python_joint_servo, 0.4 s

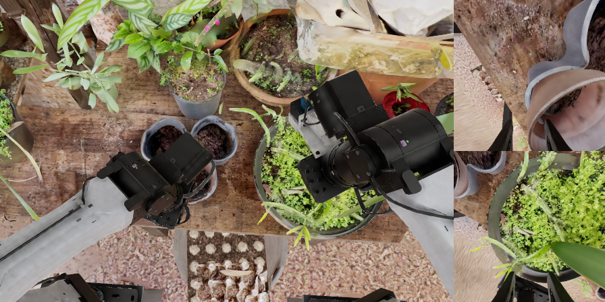R joints 28 80 86 -84 0 -3, 232 -151 221, 17 9 -98, 50 -86 1, 36. L joints -41 82 58 -57 -3 -113, 207 98 92, 15 -6 -99, 93 -32 16, 36. Camera 51 -7 797, 35 2 -94, 5 -100 0
right.servo_j([0.483, 1.400, 1.495, -1.470, 0.006, -0.052])
right.gripper.move(0.036)
left.servo_j([-0.723, 1.429, 1.006, -0.993, -0.049, -1.965])
left.gripper.move(0.036)

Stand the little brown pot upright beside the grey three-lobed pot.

left.servo_j([-0.715, 1.451, 0.983, -0.939, -0.061, -1.964])
left.gripper.move(0.016)
